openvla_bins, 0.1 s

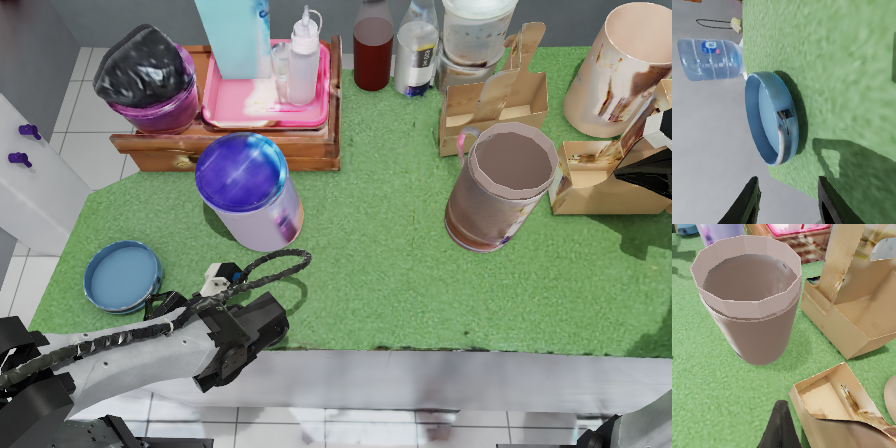R 392 -68 677, -71 -6 70, 41 -85 34, 0. L -264 129 757, -66 -25 71, 44 63 63, 43. Camera 783, -4 -44 -90

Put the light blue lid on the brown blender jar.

128 128 128 127 128 128 1 128 128 128 128 128 127 120
